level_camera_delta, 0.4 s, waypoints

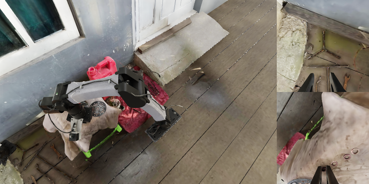R -259 693 258, 2 100 0, -100 2 6, 10. L -695 833 144, -43 88 22, 47 1 88, 29. Camera 1014, -1 85 52, 100 1 0

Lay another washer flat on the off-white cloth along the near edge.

R499497500500499501495 L500500500500500500501
